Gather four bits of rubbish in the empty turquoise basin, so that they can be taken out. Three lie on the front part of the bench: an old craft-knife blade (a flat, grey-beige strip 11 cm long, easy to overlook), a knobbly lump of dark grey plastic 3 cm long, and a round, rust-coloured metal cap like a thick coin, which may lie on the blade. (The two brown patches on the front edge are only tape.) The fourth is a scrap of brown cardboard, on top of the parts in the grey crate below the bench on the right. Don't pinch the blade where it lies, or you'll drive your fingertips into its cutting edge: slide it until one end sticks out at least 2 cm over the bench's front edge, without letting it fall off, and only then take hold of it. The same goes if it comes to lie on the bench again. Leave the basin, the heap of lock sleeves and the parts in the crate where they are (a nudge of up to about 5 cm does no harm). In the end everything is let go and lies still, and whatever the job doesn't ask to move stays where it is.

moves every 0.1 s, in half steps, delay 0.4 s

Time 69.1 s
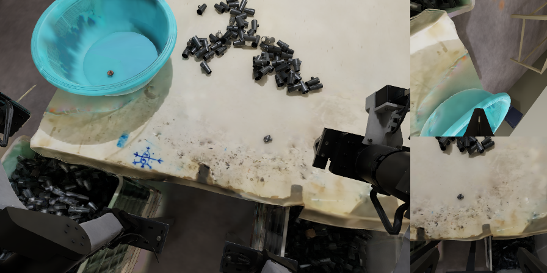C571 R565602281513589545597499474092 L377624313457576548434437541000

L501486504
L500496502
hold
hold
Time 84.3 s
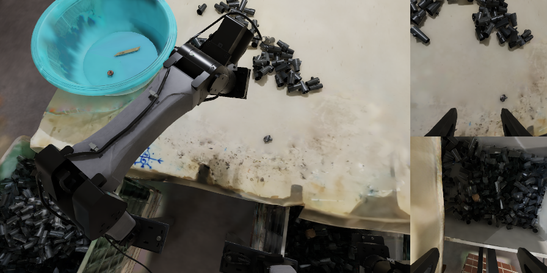C571 R606672221523597505494506400092 L521625331538583541591473469053

L551502465505538521500
L549506457504540526500
L540502470505532521500
L543504467503534522500
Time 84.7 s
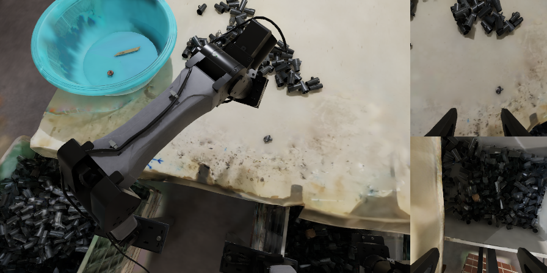C571 R606672221523597505494506400092 L530626325539585535586480453053

L543506467504536526500
L554508468504540526500
L554520460503542528500
L533550457496538534500
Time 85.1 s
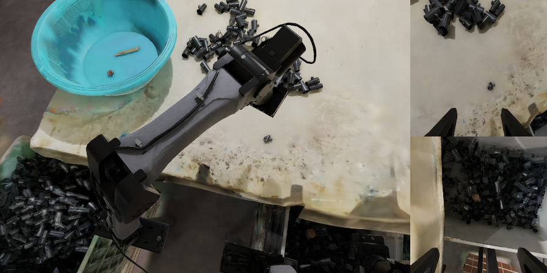C571 R606672221523597505494506400092 L539626320538588529578486439053

L517574459494532536500
L503584462493528537500
L495590472492520533500
L494588483492514527500
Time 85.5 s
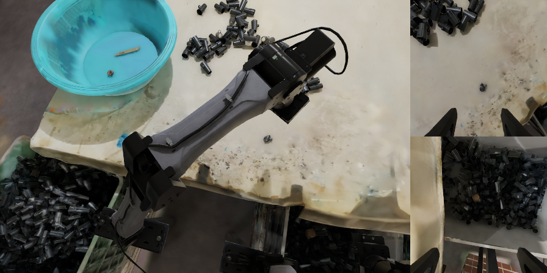C571 R606672221524597505494506400092 L551627316537590524566493426053

L489588490492508525500
L488574493493506522500
L493582496495506520500
L493584496494506518500
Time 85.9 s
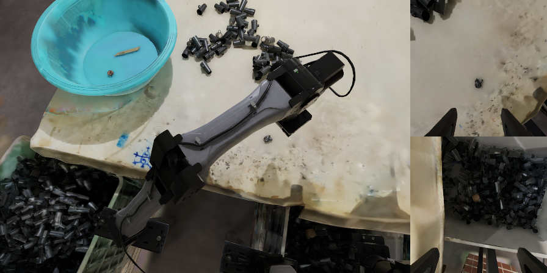C571 R606672221524597505494506400092 L553640311527595515558497419053

L495582495496506517500
L500576500497506513500
L502562501500506510500
L502552500500506508500
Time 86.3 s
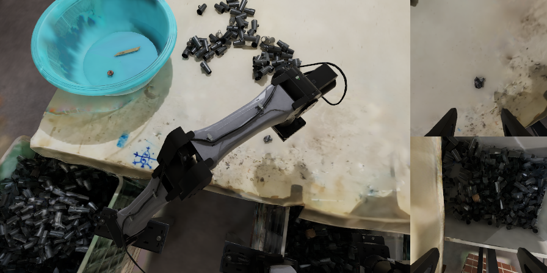C571 R606672221524597505494506400092 L552650311519598510558497418053

L502544501502506508500
L502542500501506506500
L500542500502506508500
L500542498502506508500
